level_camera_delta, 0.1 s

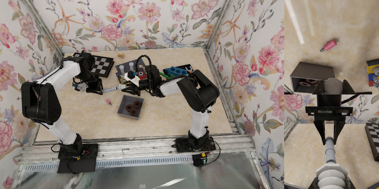R -118 684 477, -98 22 3, 3 -1 100, 35. L -253 715 473, 26 97 1, -3 0 100, 27. Camera 834, -2 85 53, 100 3 0

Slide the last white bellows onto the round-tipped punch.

R497502500499499500465 L500500500500500500473
